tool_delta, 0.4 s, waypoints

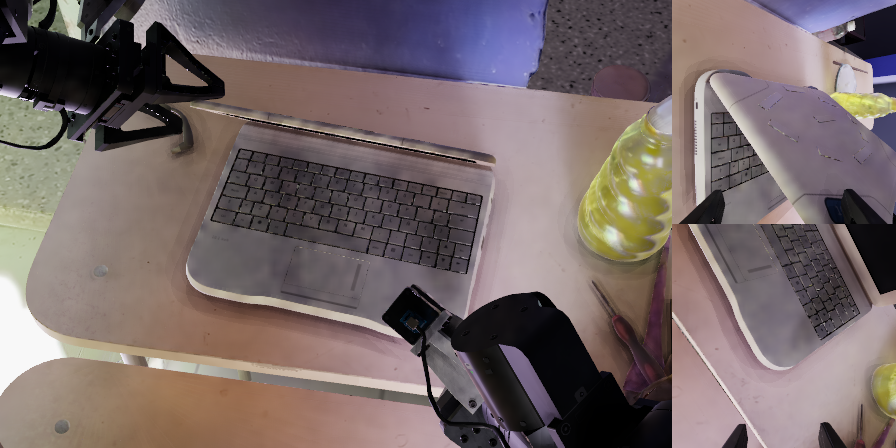R 111 634 337, -15 66 73, 64 -50 59, 45. L -132 565 547, 79 57 22, 61 -78 -17, 73. Camera 706, -1 80 59, 100 1 0

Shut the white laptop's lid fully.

R500498510494507470501 L442445517517491523499
